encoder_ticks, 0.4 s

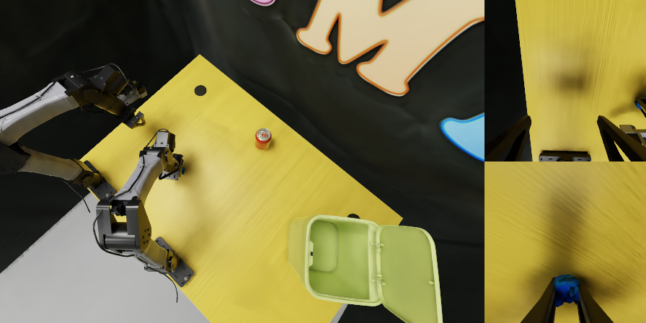R joints 41 113 74 -50 1 -84, 266 7 13, 1 1 -100, 82 57 2, 24. L joints 2 88 74 -65 1 -1, 306 245 141, 17 0 -99, 5 -100 0, 91. Camera 313 -319 898, 18 17 -97, 67 -74 0
2517,3334,2893,1484,2058,1094,24,2076,3052,2885,1306,2057,2042,91

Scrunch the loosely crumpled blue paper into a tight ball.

2517,3338,2895,1471,2059,1099,0,2076,3052,2885,1306,2057,2042,92
